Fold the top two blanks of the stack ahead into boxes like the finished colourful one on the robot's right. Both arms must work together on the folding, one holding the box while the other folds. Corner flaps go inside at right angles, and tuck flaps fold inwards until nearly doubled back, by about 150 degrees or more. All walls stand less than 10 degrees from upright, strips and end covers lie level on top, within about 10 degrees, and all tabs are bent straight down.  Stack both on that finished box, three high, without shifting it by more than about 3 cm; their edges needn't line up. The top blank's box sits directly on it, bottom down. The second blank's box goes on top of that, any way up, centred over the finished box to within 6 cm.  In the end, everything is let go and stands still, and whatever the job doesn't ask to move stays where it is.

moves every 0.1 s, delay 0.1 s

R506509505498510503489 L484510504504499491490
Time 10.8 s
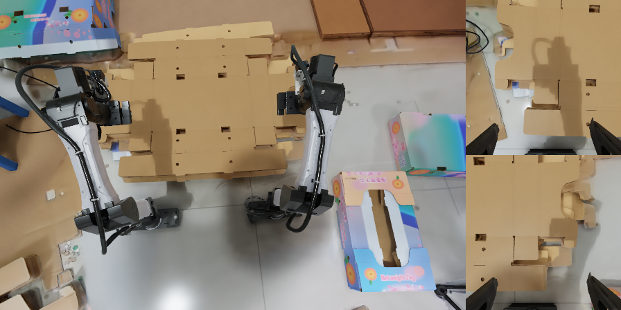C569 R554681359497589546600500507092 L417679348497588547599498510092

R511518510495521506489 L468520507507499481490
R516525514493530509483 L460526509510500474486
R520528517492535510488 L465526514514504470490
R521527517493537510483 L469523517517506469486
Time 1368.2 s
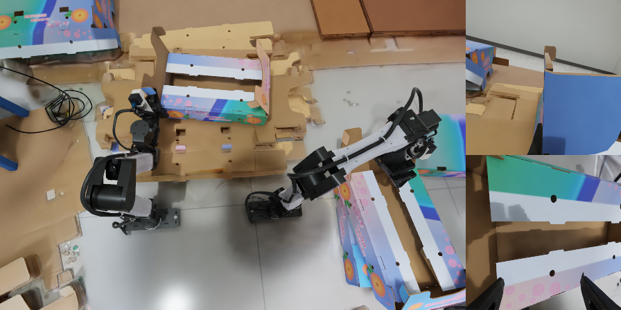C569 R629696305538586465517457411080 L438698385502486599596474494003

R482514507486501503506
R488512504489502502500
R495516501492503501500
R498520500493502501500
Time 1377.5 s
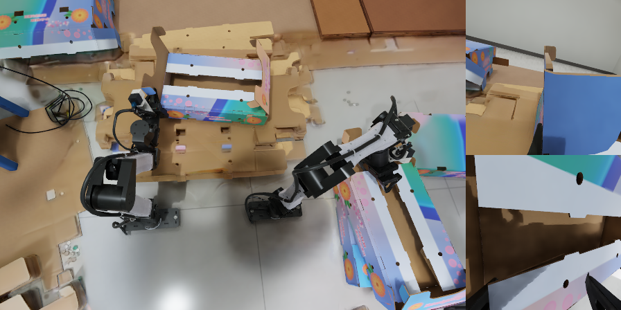C569 R627710304534580451521443421088 L438698385502486599596474494003

R495489505
R494487509
R494485511
R494484513
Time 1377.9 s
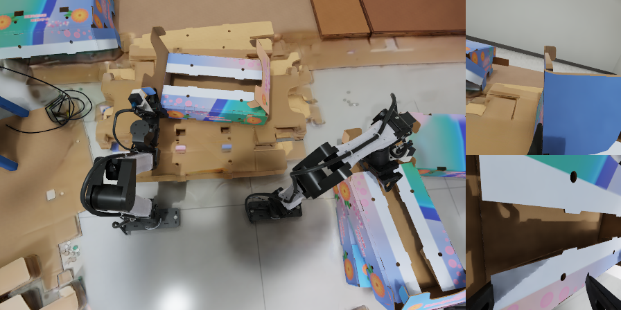C569 R625706305534580452521443420088 L438698385502486599596474494003

R495485513
R498492509
R501499506
R501504503
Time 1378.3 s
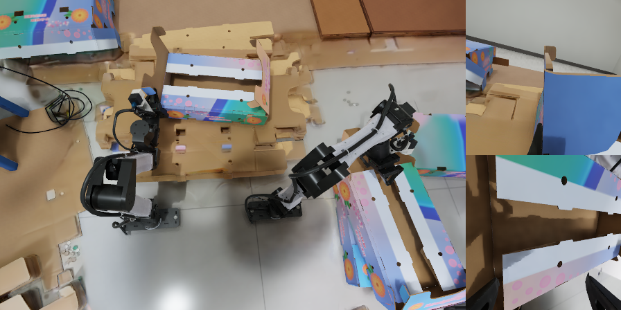C569 R623700308536581453520444419088 L438698385502486599596474494003

R501504503
R501504503
R502504503
R502504502
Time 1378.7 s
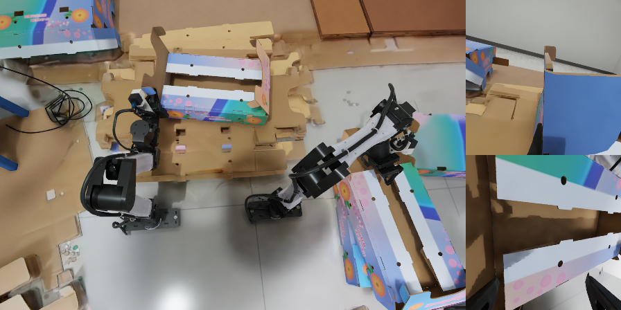C569 R623700308536581453519444419088 L438698385502486599596474494003

R501503501
hold
hold
hold
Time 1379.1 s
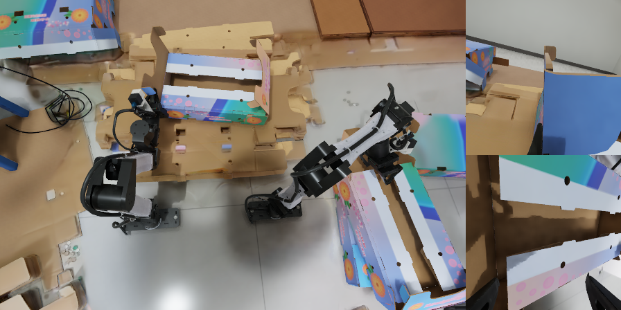C569 R623701308535581452519444419088 L438698385502486599596474494003

hold
R513500502499501500500
R525499504500502499500
R535500505
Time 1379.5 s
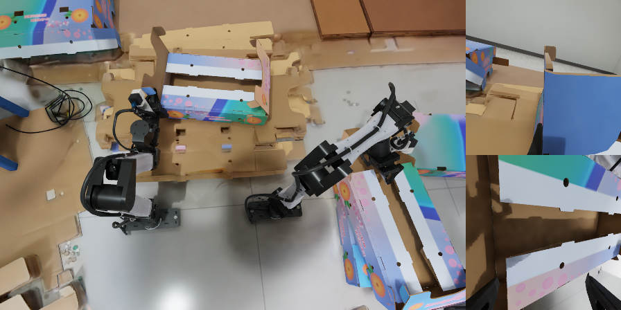C569 R625701309535580452519443420088 L438698385502486599596474494003

R537500503500502499500
R535501502500502498500
R531503501
R526504501
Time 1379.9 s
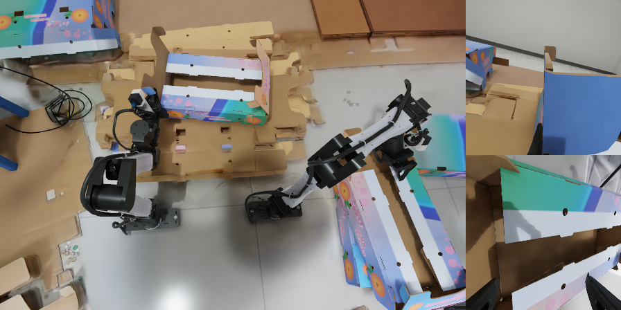C569 R636702312535580451516443419088 L438698385502486599596474494003

R518502499
R515502499500500499500
R514502499
R515503499
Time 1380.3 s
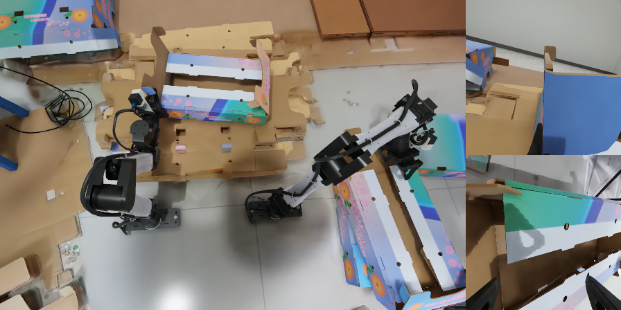C569 R641703313535579450515443419088 L438698385502486599596474494003

R514504498500501499500
R513503498
R513502498
R513502498
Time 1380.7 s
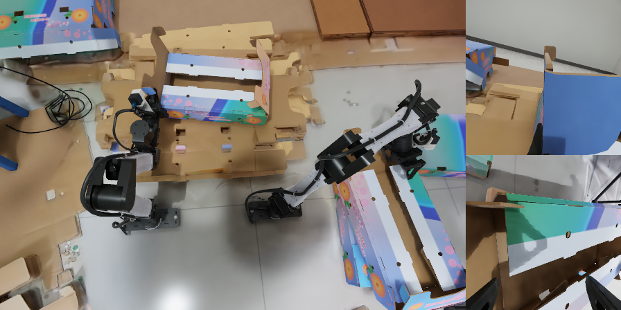C569 R644704314535579450515443419088 L438698385502486599596474494003

R512502498
R509501497
R506501497
R505500497
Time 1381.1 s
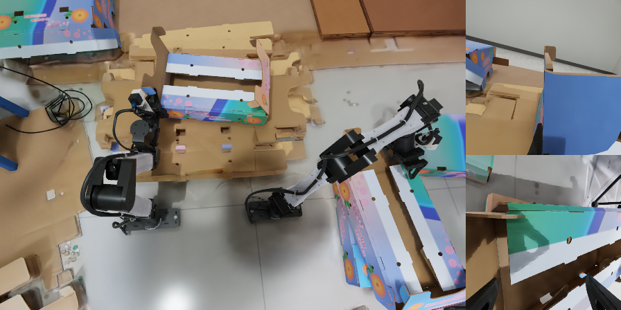C569 R646705314535579450514443419088 L438698385502486599596474494003

R505500497
R505500497
R504500497
R502500498
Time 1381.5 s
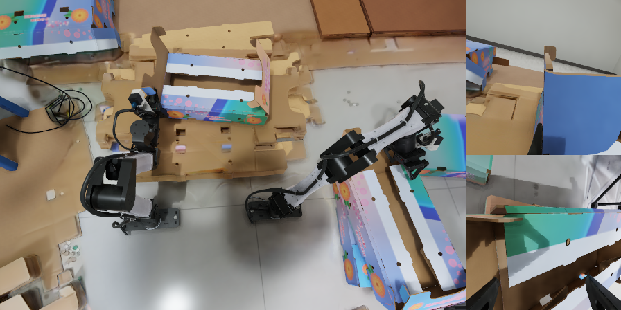C569 R647705313535579450514443419088 L438698385502486599596474494003

hold
hold
hold
R503505497
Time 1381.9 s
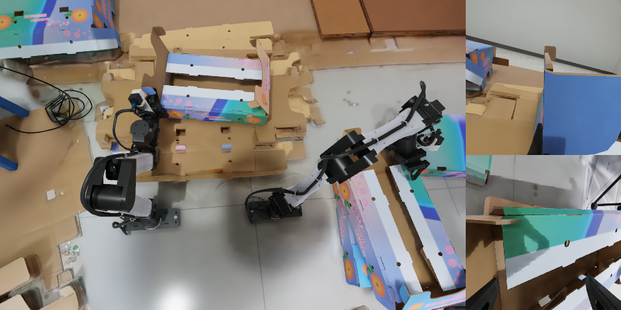C569 R647705313536579450514443419088 L438698385502486599596474494003

R505509494501501499500
R504514491
R500518489499500503500
R499517489499500503500
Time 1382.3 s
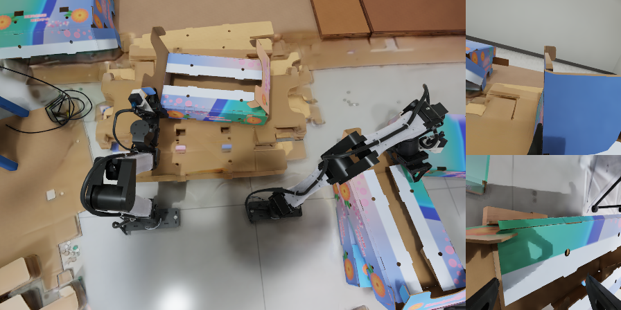C569 R651707312538579451511444418088 L438698385502486599596474494003

R499516489499500503500
R499515489
R499515489
R497508492
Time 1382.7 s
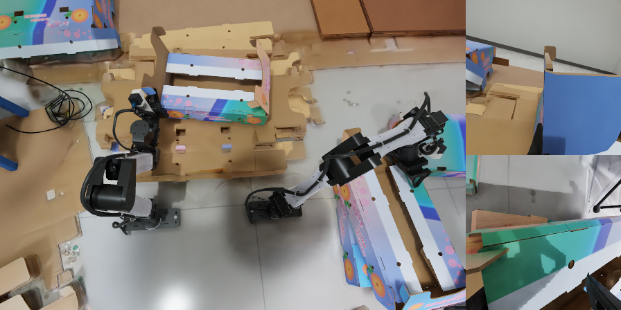C569 R653712309537578450511443418088 L438698385502486599596474494003

R494501496500499503500
R493496499
R493493500
R494491500
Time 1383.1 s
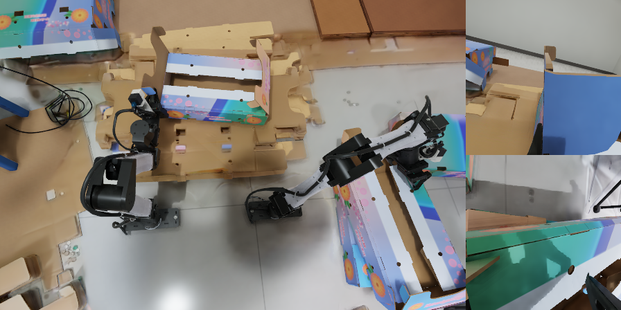C569 R653713307536578450512443419088 L438698385502486599596474494003

R496490501
R495491501
R494492501
R494491500
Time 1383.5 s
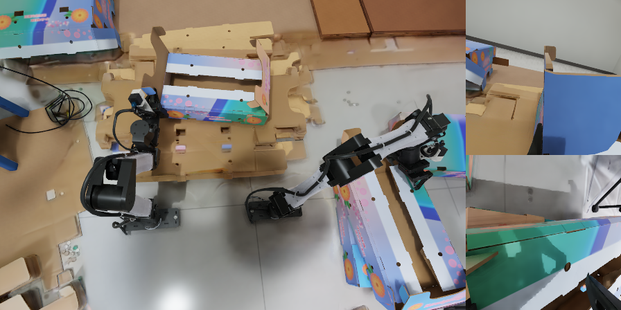C569 R653711307536579450512442419089 L438698385502486599596474494003

R493491500
R492491500
R491490500
R491488500
R490487500
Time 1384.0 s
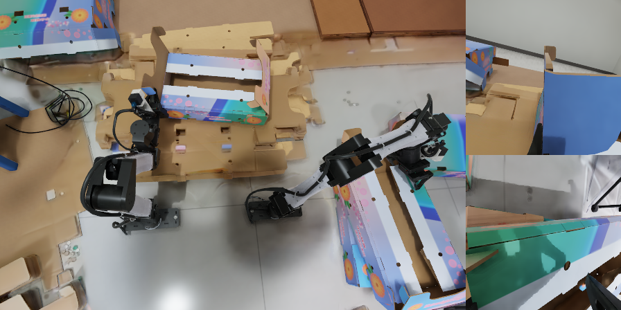C569 R653710307535579449513442419089 L438698385502486599596474494003

R491486501
R492487501
R493487501
R493487501
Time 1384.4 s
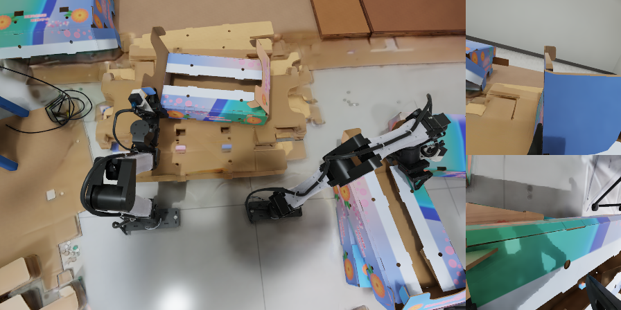C569 R652710307535579449513442419089 L438698385502486599596474494003

R493489502
R493490503
R494493503
R493496502
R490490505
R488485509
R488480513
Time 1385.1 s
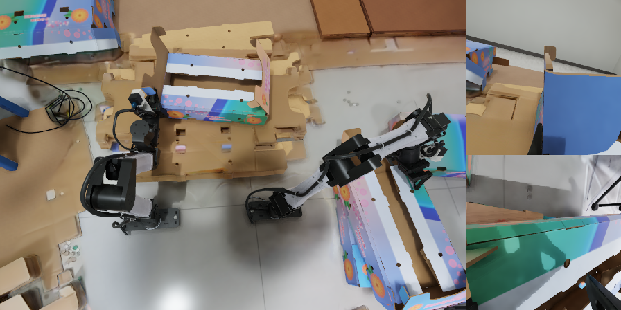C569 R651710307534579449514442419089 L438698385502486599596474494003

R490477514502501496500
R491478514502501496500
R491480513502501497500
R495486509502501497500
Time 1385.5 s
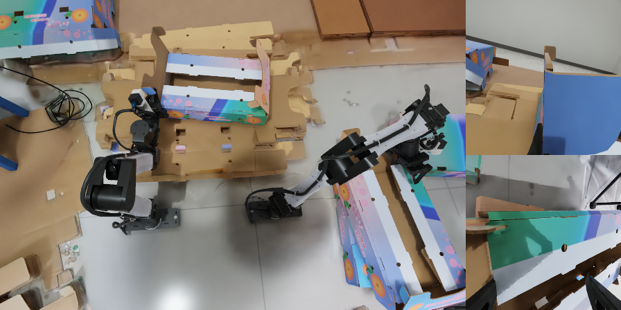C569 R648703310535579450514443419089 L438698385502486599596474494003

R497494506
R497500503
R497500503
R497500503
